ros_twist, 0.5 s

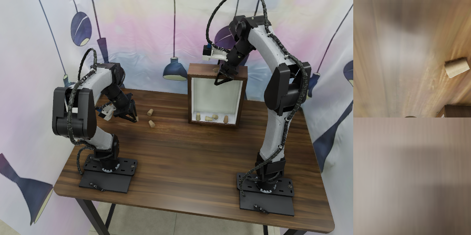R 305 -82 248, 1 47 -88, 100 -1 0, 73. L 166 228 111, 5 -40 -92, 99 12 0, 18. Camera -491 -33 860, 67 9 -73, 14 -99 0

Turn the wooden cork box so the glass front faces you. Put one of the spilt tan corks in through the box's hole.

right_twist: {linear: {x: 0.001, y: -0.001, z: 0.000}, angular: {x: 0.00, y: -0.01, z: 0.00}}
right_gripper: {position: 0.032}
left_twist: {linear: {x: 0.001, y: 0.000, z: 0.000}, angular: {x: 0.00, y: 0.00, z: 0.00}}
left_gripper: {position: 0.000}
